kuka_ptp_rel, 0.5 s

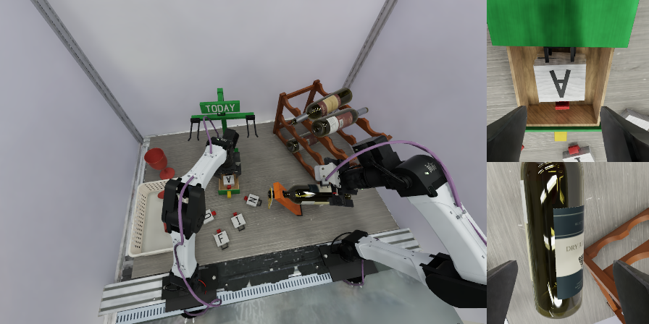R joints 20 61 80 -80 -19 -59, 186 -210 263, 32 47 -82, 95 -18 26, 87. L joints -27 120 102 -57 -5 -21, 386 111 80, 25 -3 -97, -9 -100 1, 65. Camera -27 107 824, 53 -8 -84, -17 -99 -1

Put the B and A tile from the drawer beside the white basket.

R: GRIP(88.0)
L: PTP_REL {A1 -0.11, A2 0.42, A3 -1.15, A4 1.21, A5 -0.46, A6 -1.86}
L: GRIP(63.7)
